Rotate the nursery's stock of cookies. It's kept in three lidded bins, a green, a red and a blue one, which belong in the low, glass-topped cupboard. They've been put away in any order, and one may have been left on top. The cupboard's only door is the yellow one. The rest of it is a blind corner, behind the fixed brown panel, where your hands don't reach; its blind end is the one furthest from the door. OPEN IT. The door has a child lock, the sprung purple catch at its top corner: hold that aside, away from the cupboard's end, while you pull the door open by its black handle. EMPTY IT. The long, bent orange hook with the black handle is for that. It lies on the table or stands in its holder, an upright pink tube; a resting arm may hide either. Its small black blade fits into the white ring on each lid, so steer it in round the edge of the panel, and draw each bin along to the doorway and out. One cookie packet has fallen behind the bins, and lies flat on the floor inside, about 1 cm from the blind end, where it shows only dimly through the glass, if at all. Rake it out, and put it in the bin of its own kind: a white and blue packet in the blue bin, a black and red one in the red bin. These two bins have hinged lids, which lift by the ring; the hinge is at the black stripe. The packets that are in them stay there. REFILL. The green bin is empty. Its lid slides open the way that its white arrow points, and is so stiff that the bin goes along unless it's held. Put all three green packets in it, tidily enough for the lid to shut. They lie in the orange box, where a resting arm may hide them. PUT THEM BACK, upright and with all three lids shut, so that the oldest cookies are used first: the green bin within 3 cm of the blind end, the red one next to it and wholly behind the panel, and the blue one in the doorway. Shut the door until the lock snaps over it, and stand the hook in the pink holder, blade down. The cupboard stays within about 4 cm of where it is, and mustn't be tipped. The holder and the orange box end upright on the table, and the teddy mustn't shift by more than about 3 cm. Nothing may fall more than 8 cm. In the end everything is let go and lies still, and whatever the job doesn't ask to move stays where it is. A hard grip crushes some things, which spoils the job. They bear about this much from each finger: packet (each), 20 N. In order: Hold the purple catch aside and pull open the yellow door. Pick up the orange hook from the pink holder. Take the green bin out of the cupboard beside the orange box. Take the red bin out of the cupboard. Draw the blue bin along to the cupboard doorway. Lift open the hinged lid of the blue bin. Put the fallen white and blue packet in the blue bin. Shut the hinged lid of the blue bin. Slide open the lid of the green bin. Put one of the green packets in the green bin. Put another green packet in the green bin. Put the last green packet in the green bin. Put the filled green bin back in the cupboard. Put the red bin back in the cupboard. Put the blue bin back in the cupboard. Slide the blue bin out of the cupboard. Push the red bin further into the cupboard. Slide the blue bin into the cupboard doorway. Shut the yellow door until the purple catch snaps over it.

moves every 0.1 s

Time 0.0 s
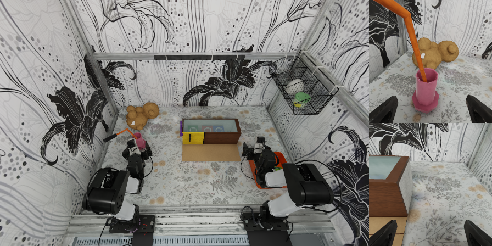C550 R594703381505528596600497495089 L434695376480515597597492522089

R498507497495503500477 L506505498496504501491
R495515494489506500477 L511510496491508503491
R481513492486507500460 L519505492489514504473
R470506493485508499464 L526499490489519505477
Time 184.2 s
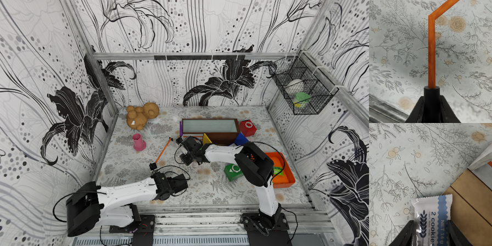C550 R497723371463584539572499569044 L467710324478587544591502542017

R503503498499500499495
R502502499499500499495
R502502499499500499495
R502501499499500499495
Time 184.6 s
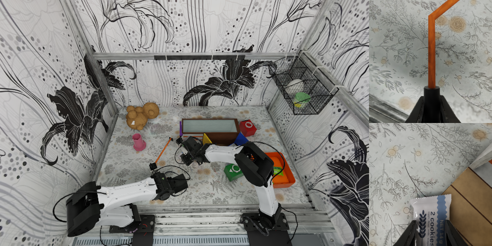C550 R497723370463585538572500570037 L467710324478587544591502542017

R502501500
R503501500
R503501500
R503501500
R506496498498501498500
R508491496497502497500
R512474497498506497500
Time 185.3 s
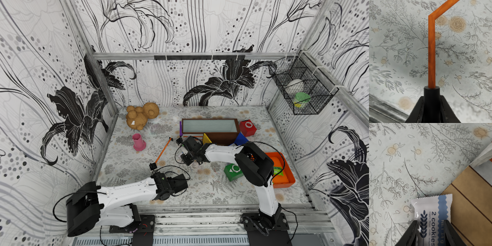C550 R498723370464586537572500570035 L467710324478587544591502542017

R515458499498510498500
R522445502500517500500
R524435507503522503500
R526432509505526505500
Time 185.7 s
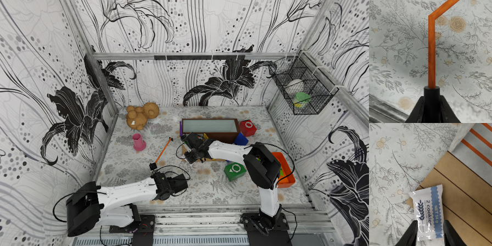C550 R506714368475589537581499559035 L467710324478587544591502542017

R527433510506528505500
R529439508505529505500
R531444507504530504500
R534448506504531504500
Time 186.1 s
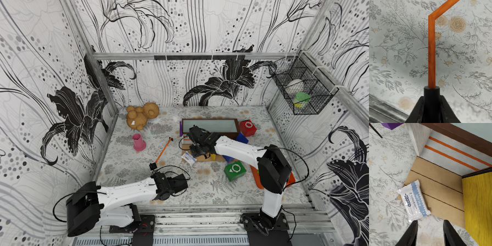C550 R515702370485589543593498536035 L467710324478587544591502542017

R535450505504532503500
R534453504505532504500
R533455505506531504500
R533459505506530505500
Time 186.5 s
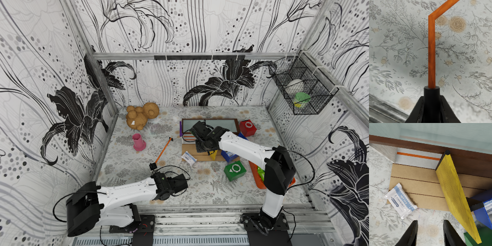C550 R525694370499590544600496509035 L467710324478587544591502542017

R534461506507529505500
R534465507507529505500
R534468507507529505500
R534472508508529505500
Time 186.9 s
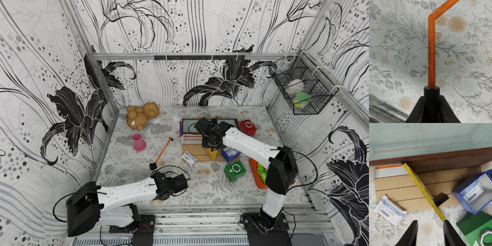C550 R535690372511590543598497482035 L467710324478587544591502542017

R535476509508529505500
R535481508508529504500
R534484509509528504500
R533491509509528504500
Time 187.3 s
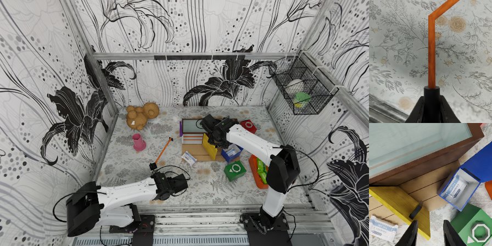C550 R546690374521589539590498456035 L467710324478587544591502542017

R532497508509528503500
R532507506507528502500
R531513505507528502500
R528518504506527501500
